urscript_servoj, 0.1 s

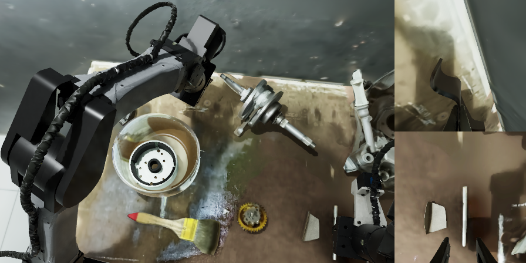R joints -17 65 35 -49 -4 -19, 192 -277 63, 20 1 -98, 5 -100 0, 34. L joints -20 122 86 -32 -5 -92, 460 79 36, 38 -4 -92, 88 -29 38, 4. Camera 93 -5 700, 35 8 -93, 22 -97 0
servoj([-0.2918, 1.1374, 0.6111, -0.8541, -0.0677, -0.3365]) # right
rq_move(163) # right
servoj([-0.3489, 2.1323, 1.5041, -0.5628, -0.0958, -1.6054]) # left
rq_move(245) # left

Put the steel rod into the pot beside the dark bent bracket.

rq_move(166) # right
servoj([-0.3434, 2.0386, 1.5043, -0.7011, -0.0951, -1.4517]) # left
rq_move(255) # left
